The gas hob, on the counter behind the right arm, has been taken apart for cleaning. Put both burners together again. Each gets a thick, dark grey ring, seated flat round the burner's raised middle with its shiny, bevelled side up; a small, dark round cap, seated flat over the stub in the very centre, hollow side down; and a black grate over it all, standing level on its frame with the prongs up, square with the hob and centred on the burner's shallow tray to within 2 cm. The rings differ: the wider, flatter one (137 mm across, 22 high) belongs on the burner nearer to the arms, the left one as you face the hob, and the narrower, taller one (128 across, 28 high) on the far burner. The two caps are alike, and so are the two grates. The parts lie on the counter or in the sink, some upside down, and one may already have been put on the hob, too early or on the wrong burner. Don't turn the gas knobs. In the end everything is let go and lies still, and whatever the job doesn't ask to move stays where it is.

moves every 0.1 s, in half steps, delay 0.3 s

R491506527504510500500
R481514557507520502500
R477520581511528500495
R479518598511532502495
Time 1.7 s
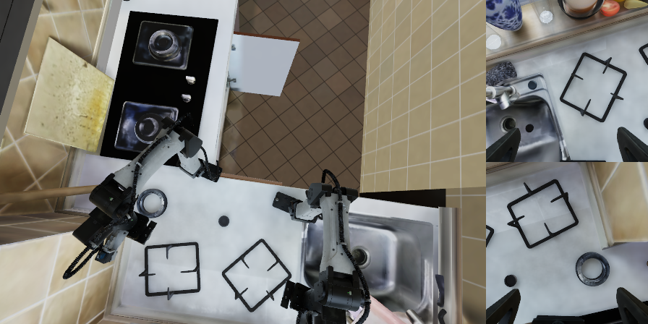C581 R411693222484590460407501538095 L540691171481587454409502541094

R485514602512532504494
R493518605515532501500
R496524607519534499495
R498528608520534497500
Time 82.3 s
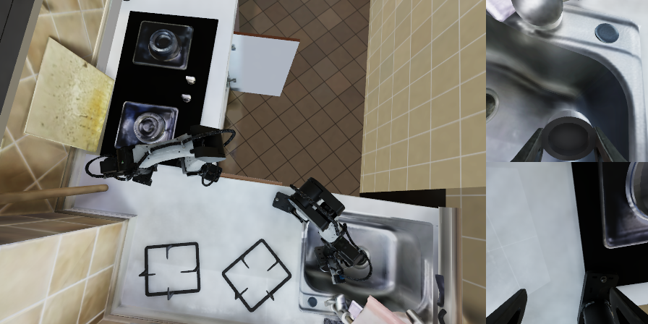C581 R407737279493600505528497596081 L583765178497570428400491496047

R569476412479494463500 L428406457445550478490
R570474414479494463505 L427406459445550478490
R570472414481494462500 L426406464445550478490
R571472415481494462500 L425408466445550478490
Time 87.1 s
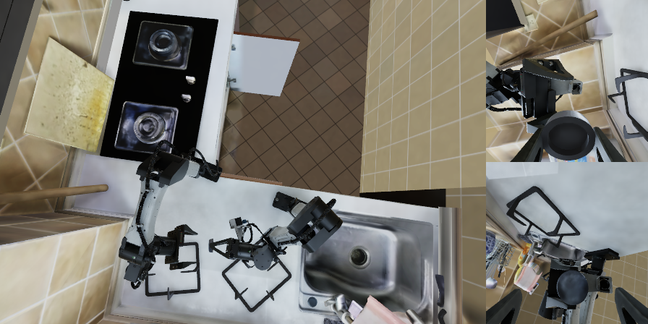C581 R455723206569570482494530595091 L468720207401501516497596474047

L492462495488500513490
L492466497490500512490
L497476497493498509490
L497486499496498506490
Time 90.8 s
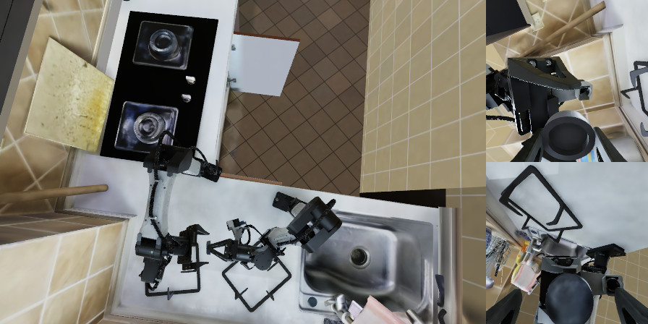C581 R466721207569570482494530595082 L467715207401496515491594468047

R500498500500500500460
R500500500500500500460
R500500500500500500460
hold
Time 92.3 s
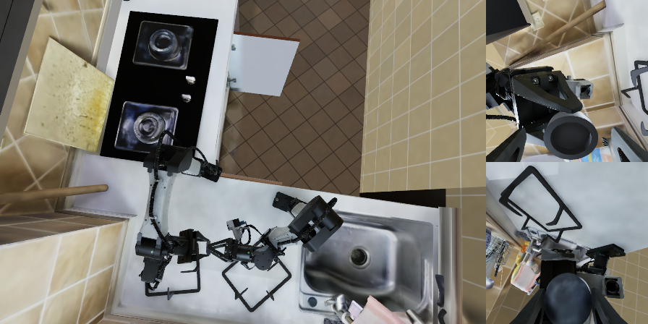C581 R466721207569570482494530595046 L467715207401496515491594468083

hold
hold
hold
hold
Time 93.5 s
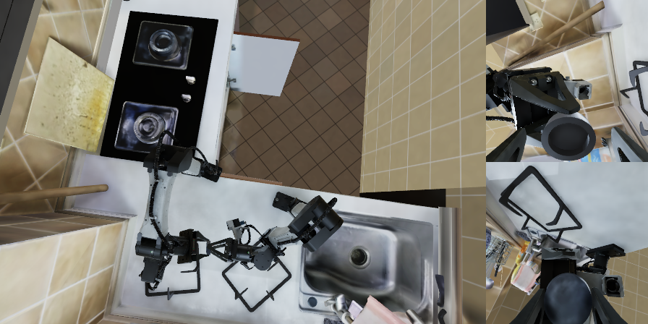C581 R466721207569570482494530595046 L467715207401497515492594468083

R431506556513506506490 L573498489532484499500
R442512571514506508490 L558494489539478500500
R448516584515508511490 L546500485547474499500
R453518597516510513490 L542514475557468498500
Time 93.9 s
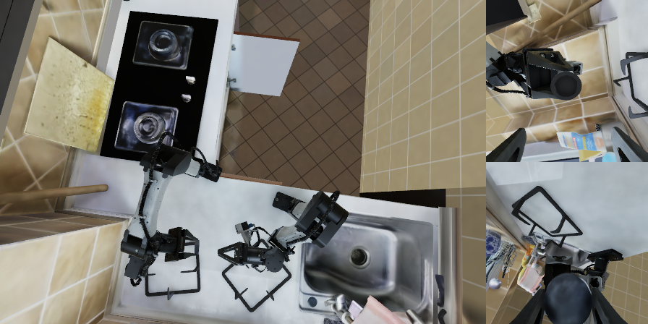C581 R456720208567571478497532595046 L476716202401497510494595469083

R459518599516510513490 L541520463561462496500
R460522599518512513490 L542522454563458497500
R462526598518512514490 L544526451564456499500
R463528600518512514490 L545532449566456499500
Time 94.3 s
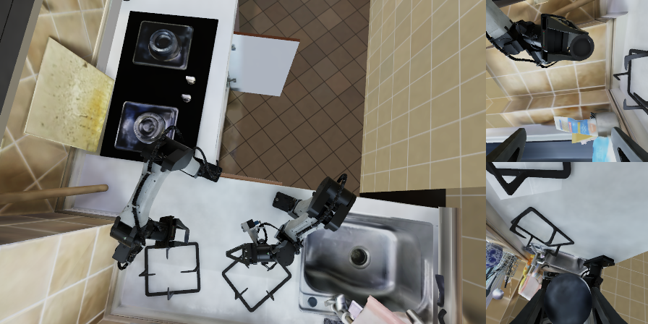C581 R445723218560576476503528596046 L484711202400493498493598484083

R463526600518512514490 L547536448566456500500
R463526600518512514490 L548536447566456500500
R465526599518512514490 L549540449566456500500
R467526600518510514490 L549542449566456500500
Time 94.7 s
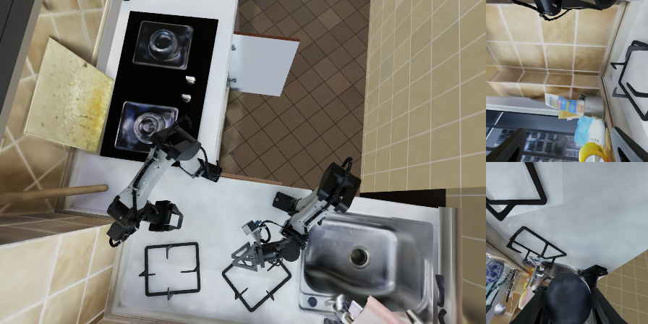C581 R438726229552581474509525596046 L488710197402493482492600502083

R470522601518510514490 L549542449567456502500
R473520602520510514490 L549536449565456503500
R475520604522508513490 L550526451562456504500
R480518604522508513490 L551516453558454506500
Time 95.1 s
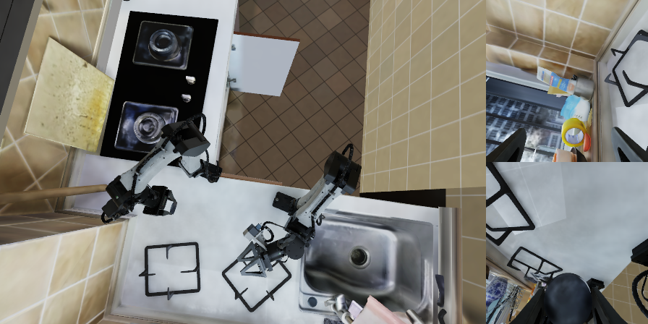C581 R429730244539587471519523595046 L496711191408498462487596527083

R485518606523506510490 L551518455556454507500
R487516608525506510490 L555520458556454507500
R492514608526506507490 L556520462555454509500
R496512607526506505490 L557516465553452510500
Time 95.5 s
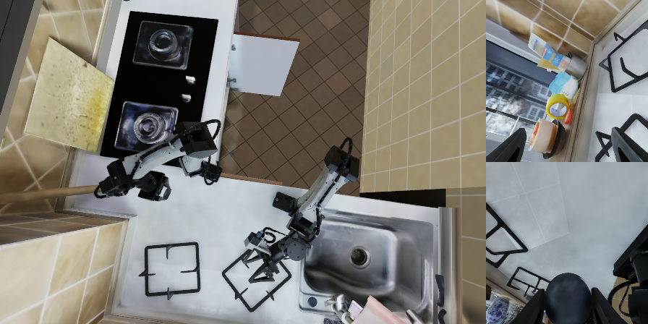C581 R422733257525593472528520594046 L502713186416509447479586547083

R500510607525506503490 L558514472551452511500
R501508604526504501490 L560512473551452511500
R503506604526504501490 L562512478549452511500
R502506602525504499490 L563512480547452512500
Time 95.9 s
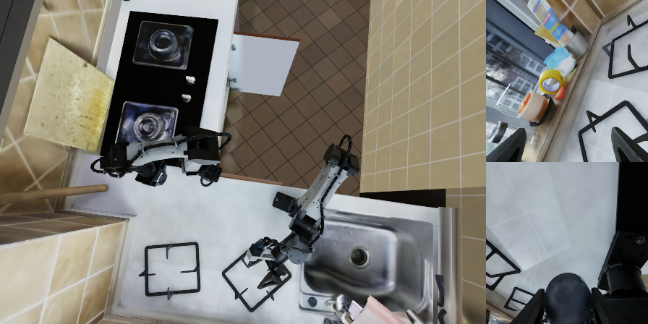C581 R416735272514597478537516592046 L508715182427521435467572561083

R499504603526504501490 L563514487547452512500
R493504605526504501490 L565512490547452512500
R487502606526504501490 L566510494545450513500
R484502609526504501490 L568510498544450513500
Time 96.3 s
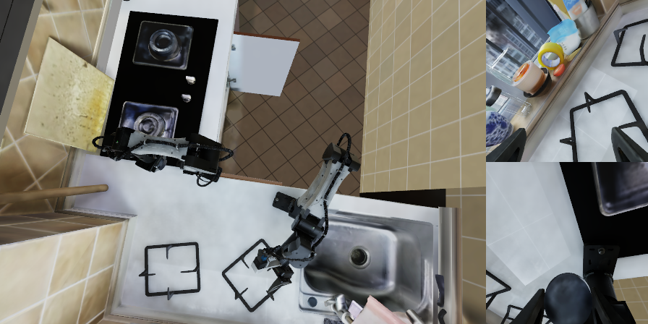C581 R415735287509599486545508589046 L516716180439534428452556567083

R480498610526506501490 L566518500545450511500
R475492614527506505490 L565520503547450510500
R474488617527506505490 L564520506545450511500
R476488618527508505490 L564518506545450511500
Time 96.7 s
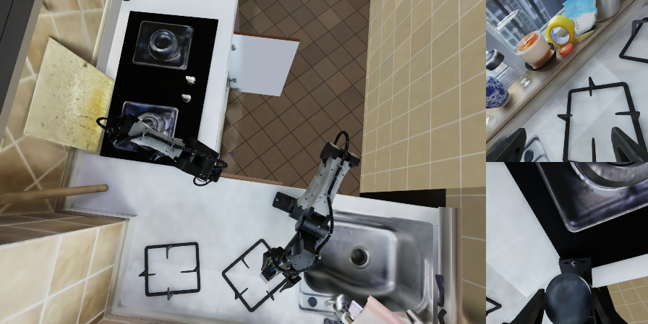C581 R415737301507600494552502586046 L524715180452546425436540565083

R479488619527508503490 L565518507542450510500
R481490619526508501490 L564516510542450510500
R483488620524508502490 L561516513542450510500
R484488622525510503490 L561516515542450510500
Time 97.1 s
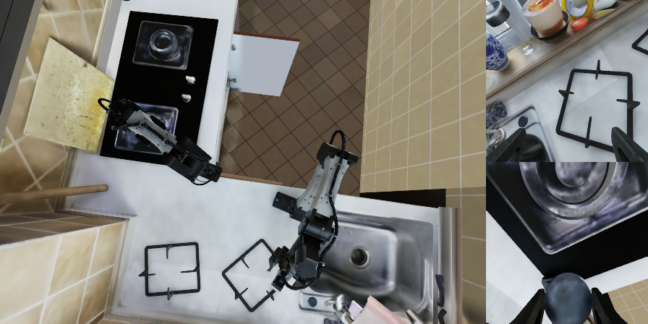C581 R412737316504600502558496581046 L532716181466560427421524557083

R487488623525510503490 L560516516541450508500
R487488623525512503490 L558516518541450508500
R487488625525512503490 L556514524540450508500
R487486625523512504490 L555512526540450508500
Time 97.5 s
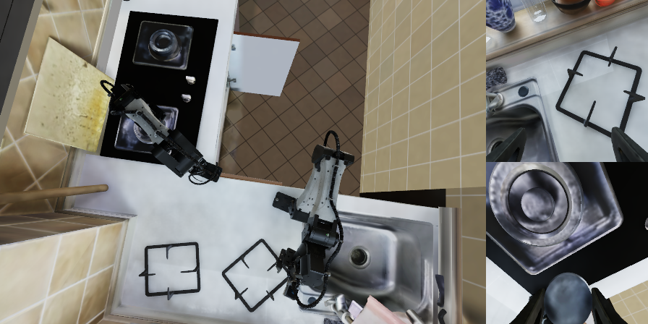C581 R410737330502600509564492576046 L541717183479573435410511541083

R490486626523512504490 L540510521528462506500
R492486625523512504490 L525510516519476504500
R493488627521514505490 L515510511511486502500
R493488627521514505490 L514506508506488500500
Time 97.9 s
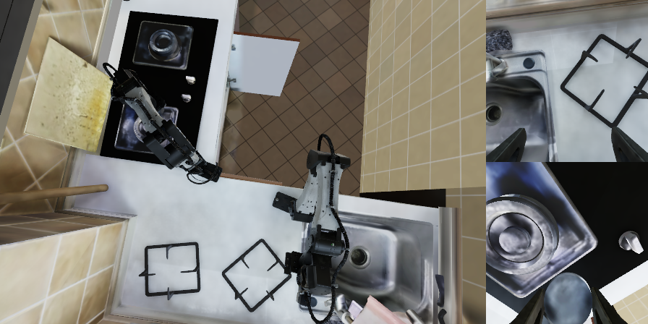C581 R409737345500599515570490571046 L548718185488583446403501522083

R493488627520514507490 L512502504504490500500
R492490625521514509490 L511502500503490501500
R492490625521514509490 L508500499502492499500
R490490626519512512490 L506500500
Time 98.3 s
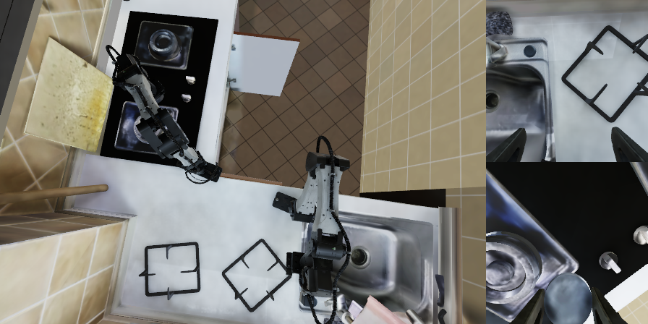C581 R408736358498598520575488565046 L549720187490586451402499518083

R488490626519512512490
R487490625518512514490
R485492623519512516490
R485494623519514516490
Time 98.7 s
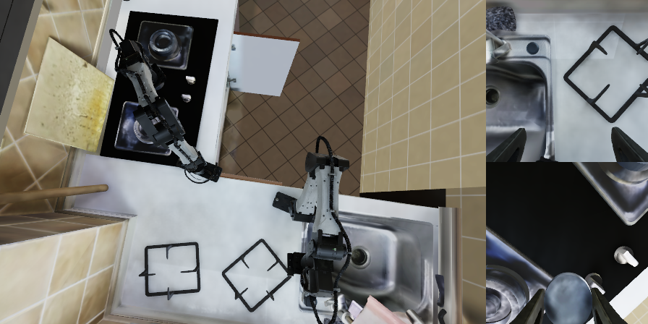C581 R408736375496596527581487558046 L550720187492587451401498514083

R487494625520514518490
R488494626522516517490
R488494626522516517490
R489492628522518519490
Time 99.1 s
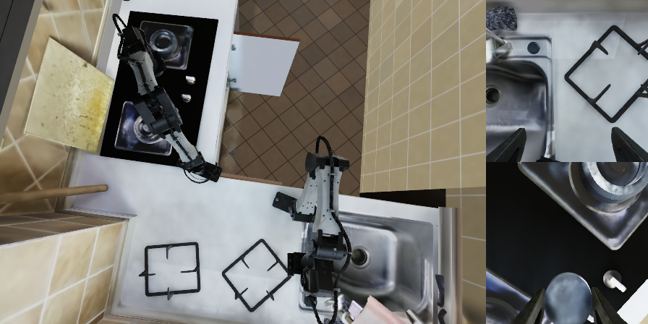C581 R406736389492594533584489553046 L550720187492587451401499513083

R489492628524518519490
R493494627524518519490
R493496629526518518490
R494496631527518520490
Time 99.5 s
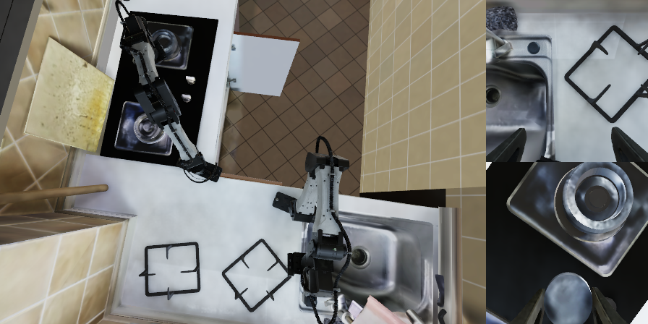C581 R405736402489592538588491548046 L550720187492587451401499513083

R496500630529520519490
R498502629529520519490
R500498601525516516490
R501506592525514514490
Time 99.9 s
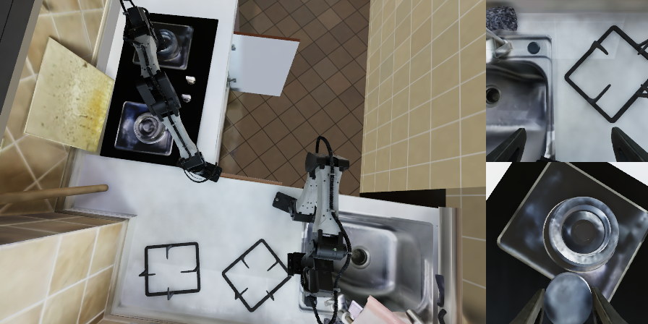C581 R403737419485587547592494540046 L550720187492587451401499513083

R502512583522512513490
R502516585524512512490
R504524573521510511490
R507522557518508508490
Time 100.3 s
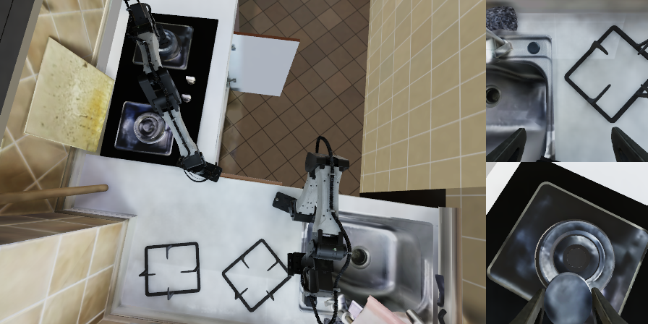C581 R403740428484583554594496534046 L550720187492587451401499513083

R508518548515508507490
R509526540511506507490
R510536532508506503490
R511542530506506504490
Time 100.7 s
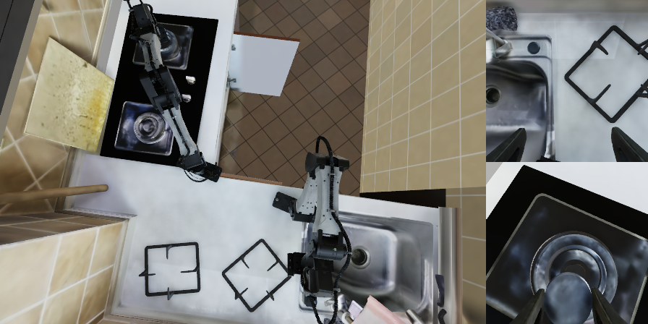C581 R402742434483579558595497532046 L550720187492587451401499513083

R513544529505506502490
R513544529505506502490
R513536529508506503490
R511530530508506503490
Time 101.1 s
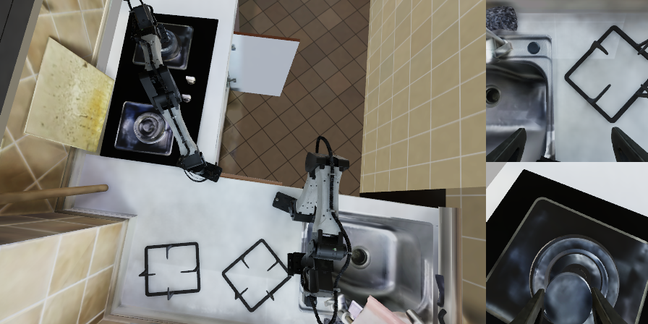C581 R402744435482578560595498531046 L550720187492587451401499513083

R511524530508506503490
R512516532508506503490
R511516530508506503490
R513516529507506502490
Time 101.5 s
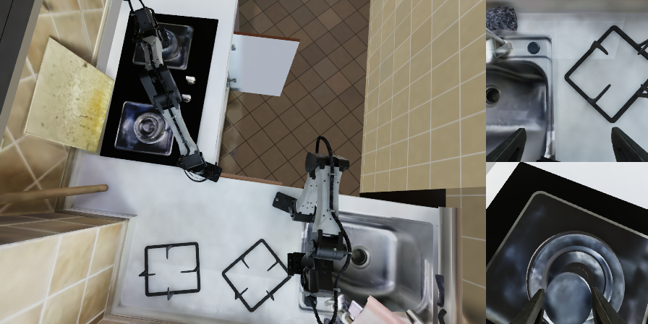C581 R402747434482579559595498531046 L550720187492587451401499513083

R512514525505504502490
R509508518
R503494514
R495482510507500502490
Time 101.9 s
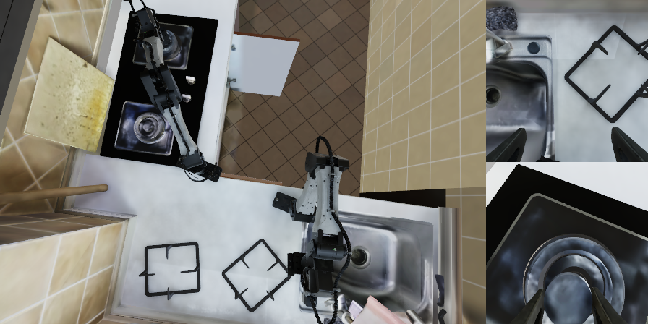C581 R403749436482578560595498530046 L550720187492587451401499513083

R494482507
R495486504
R496488501
R496490500
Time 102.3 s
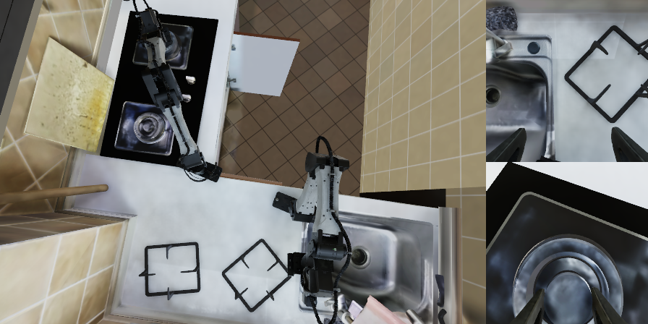C581 R404751438483577561596498529046 L550720187492587451401499513083

R496490500
R497490499
R498490501
R500490500
R500490500
R500492500
R500492500
R500492500
R500492500
R500492500
R500494500
R500494500
R500494500
R500496500
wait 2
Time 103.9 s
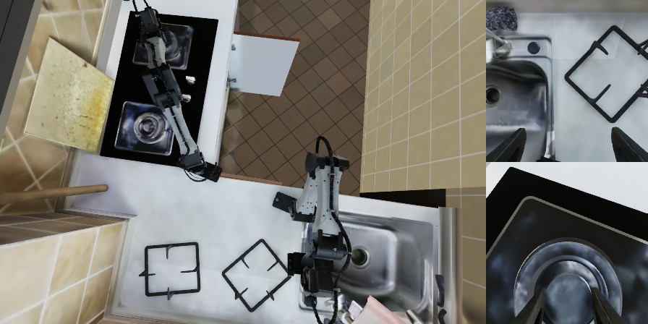C581 R404750438483576562596498529046 L550720187492587451401499513083

hold
R501504497
R500510496497500499490
R500516496
R500522496495500498490
R500522496
R500522496
R500522496
R500524496493500498490
R502524495493500498490
R502526493493500498490
R502532493493500498490
R503530492493500498490
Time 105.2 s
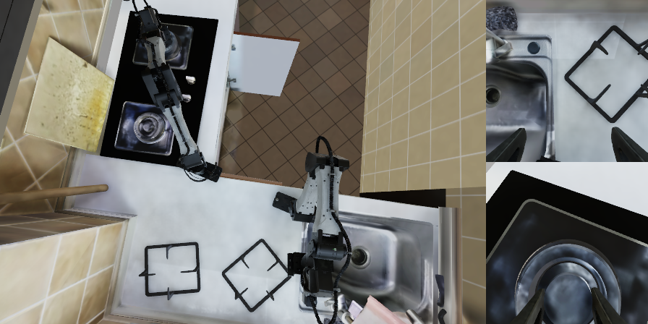C581 R404749439482576563596498529046 L550720187492587451401499513083

R502530493493500498490
R502528493
R502524495
R501514497
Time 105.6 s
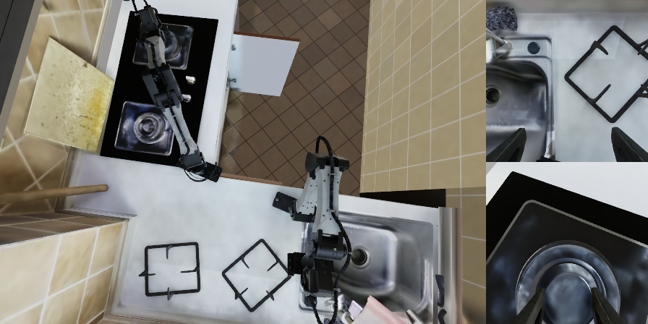C581 R404749439483576562596498529046 L550720187492587451401499513083

hold
hold
hold
hold
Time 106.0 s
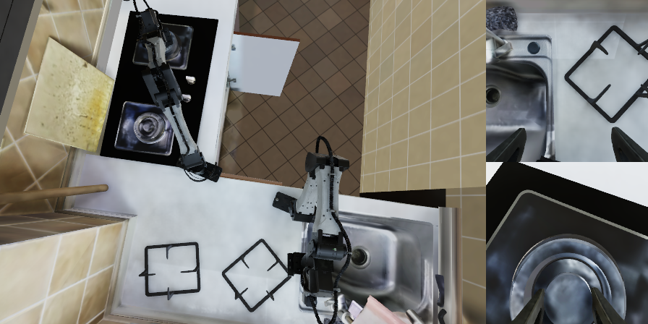C581 R404752438483578560596498529046 L550720187492587451401499513083

R500504500
R500510500
R502516499498500501490
R501522497
R501526497497500499490
R499524498
R499522498
R500516500
R500512500
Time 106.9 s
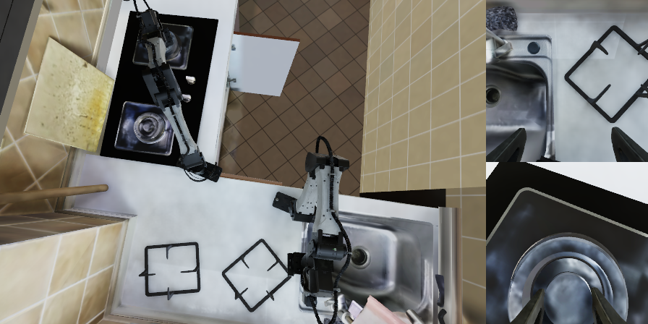C581 R404754438483579560596498529046 L550720187492587451401499513083

R500510500
R500510500
R500510500
R500508500
R500506500
R500504500
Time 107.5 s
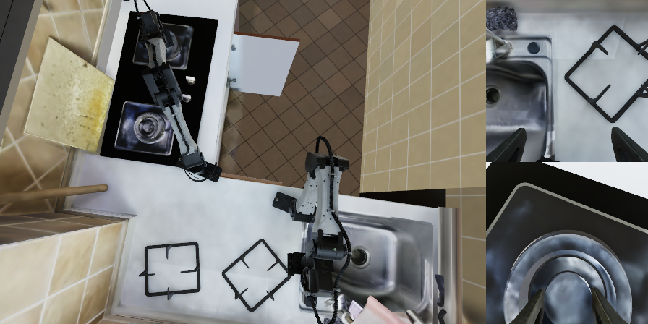C581 R404755438484579559596498529046 L550720187492587451401499513083

R499504498
R501504497
R501504497
R501504497
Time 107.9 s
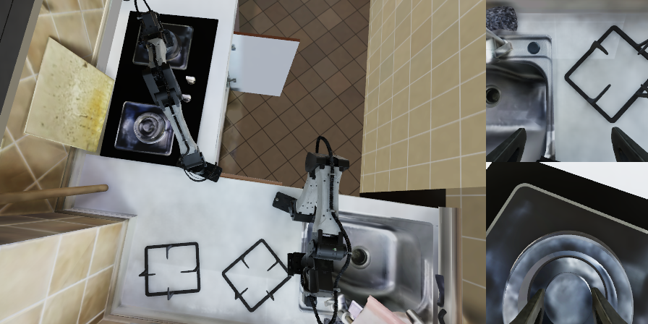C581 R404755438483579560596498529046 L550720187492587451401499513083

R501504497
R501504497
R501504497
R501504497
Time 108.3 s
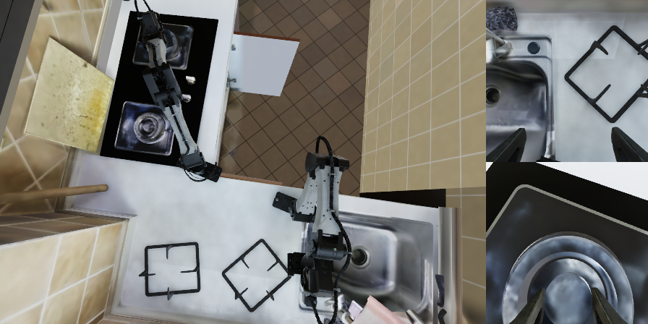C581 R404755438483578560596498529046 L550720187492587451401499513083

R501504497
R500504496
R501504497
R501504497
R501504497
R501504497
R501504497
R501504497
R499504498497500499514
R499502498497500499513
R501502497497500499512
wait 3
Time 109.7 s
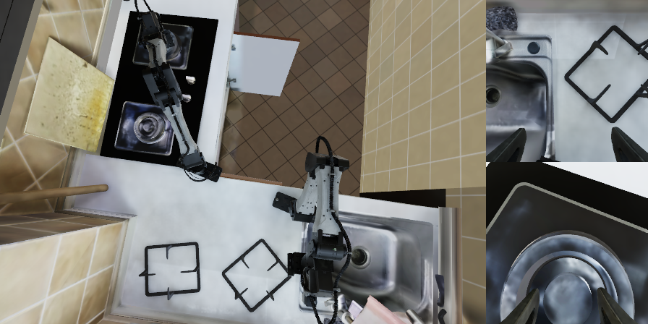C581 R404756438483579560596498529057 L550720187492587451401499513083

R499458498
R499418498
R502406476497488497500
R502406454498476494500
R504424426493466492500
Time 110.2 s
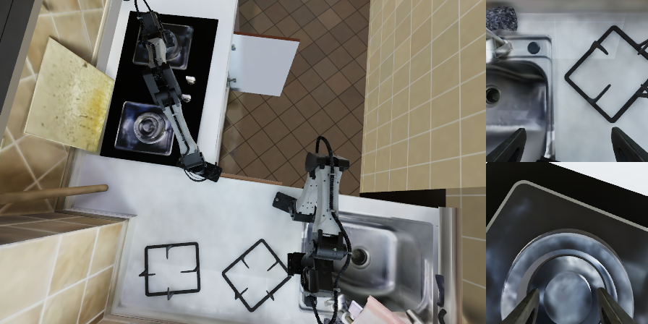C581 R404755437484580558596498529057 L550720187492587451401499513083

R500412410495458493500
R499404406500456496500
R499408406503454497500
R499420408503456497500
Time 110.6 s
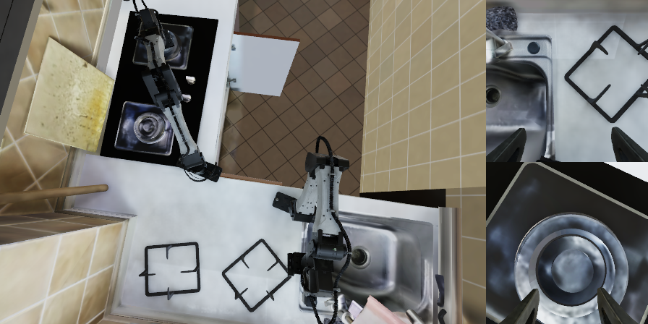C581 R405753430484586548593497537057 L550720187492587451401499513083

R497430409504456499500
R499436408504458499500
R499438406504458499495
R497436407506460498495
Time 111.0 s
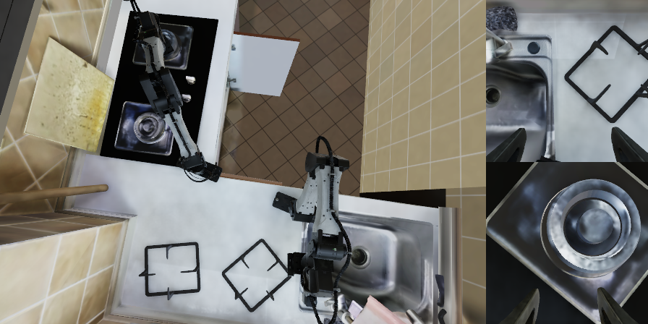C581 R405747415479590539583496555057 L550720187492587451401499513083

R497436407506460498500
R500440404506462498500
R496446401506462498500
R495450397503462497500
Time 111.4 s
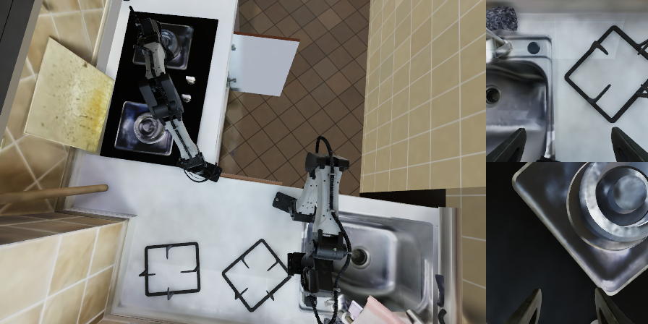C581 R407745401477593530572496569053 L550720187492587451401499513083

R496452399503462497500
R498456398502462495500
R501458397502462495500
R504462393502464495500
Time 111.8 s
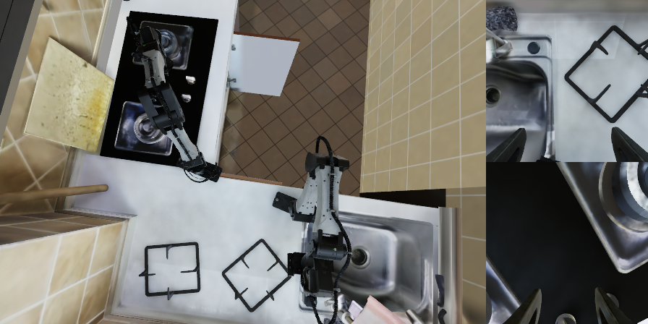C581 R408743387477595523560495580053 L550720187492587451401499513083

R506464393502464493500
R507466395502464493500
R508470396501464491500
R513474394500466489500
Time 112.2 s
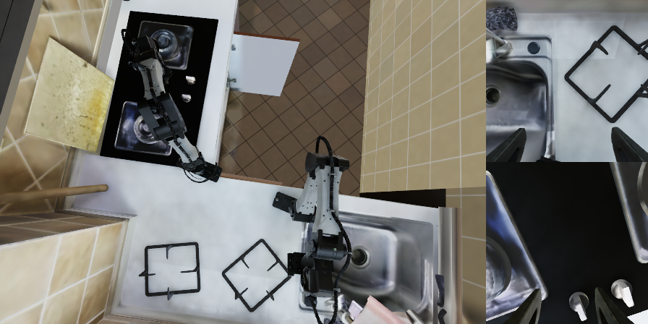C581 R408741372478596516546495589053 L550720187492587451401499513083

R515476394501466487500
R518478395501466487500
R520480394501466487500
R522484395501466487500
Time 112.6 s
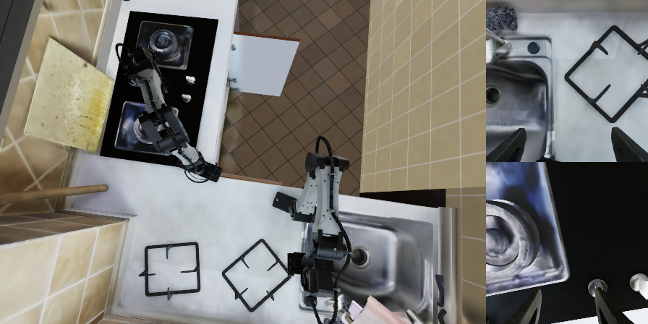C581 R407739357480598510530497595053 L550720187492587451401499513083

R521486393499466487500
R521486393499466487500
R522488395500466489500
R524490395500466489495
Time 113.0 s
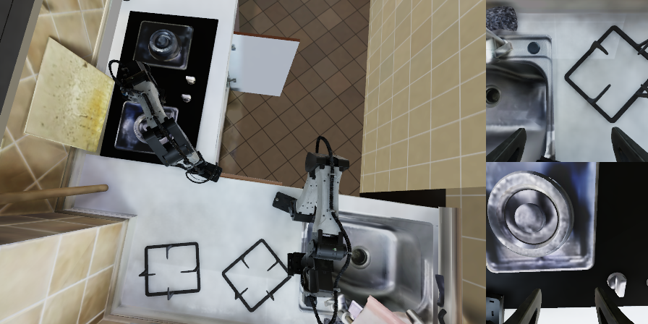C581 R408737342485599505514497599053 L550720187492587451401499513083

R524492395500468489495
R525492396499468492500
R525494396497468493500
R527496398498470494500
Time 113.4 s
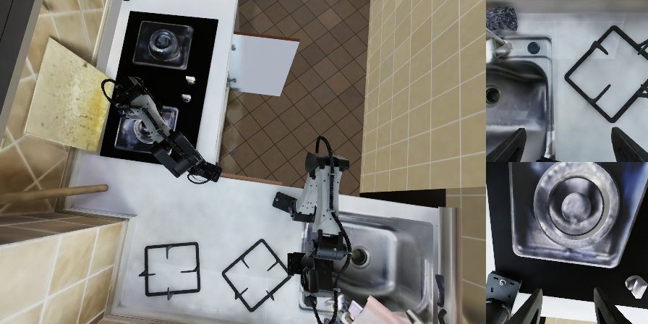C581 R408736326489599501495499600050 L550720187492587451401499513083

R527498398496472495500
R531500401496474495500
R533500402495476498500
R533502402493476498500
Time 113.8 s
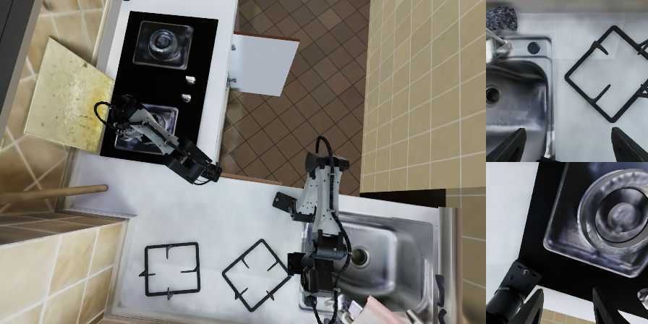C581 R408736310493600497475501597049 L550720187492587451401499513083

R535502401491476499500
R537502400487476501500
R540502401484478502500
R542504403481480501500
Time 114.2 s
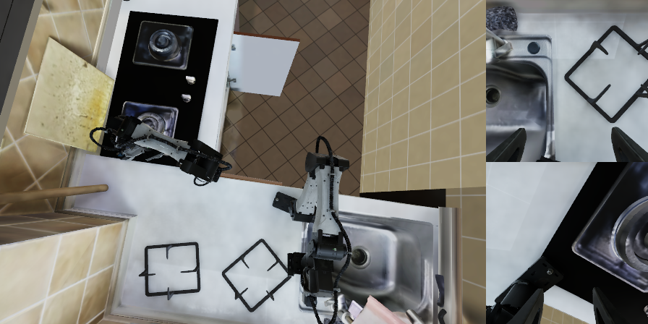C581 R410736294495600494456503590049 L550720187492587451401499513083

R544504402478480500500
R547504403478478498500
R549504404476478498500
R552502407475478497495
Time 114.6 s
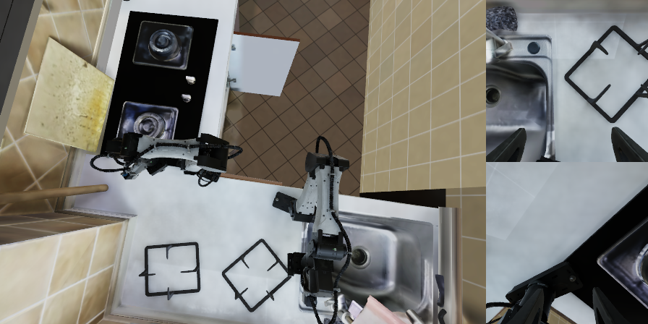C581 R413736279497599489440507580049 L550720187492587451401499513083

R551502408473480495495
R547502409471480496500
R544502406469480497500
R538502404467480498500
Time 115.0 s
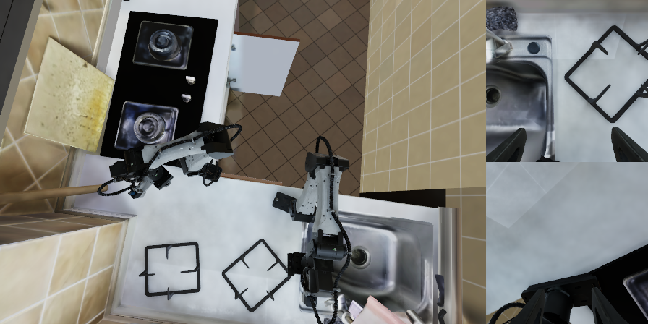C581 R420736264503598481426515566045 L550720187492587451401499513083

R535500401465480498500
R533500400463480497500
R534500399462480495500
R536498397462480495500
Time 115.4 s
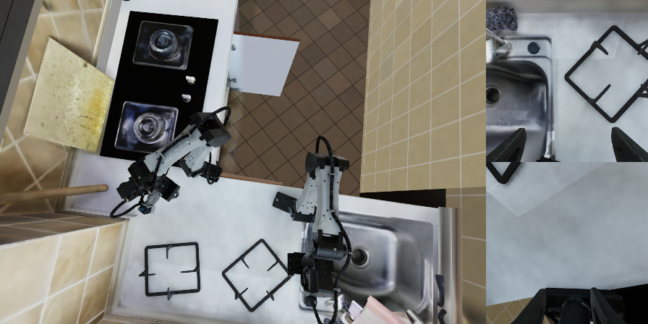C581 R428737251512596474417524551044 L550720187492587451401499513083

R536496397462478495500
R537494394461478493500
R537492396461478493500
R541490394459476494500
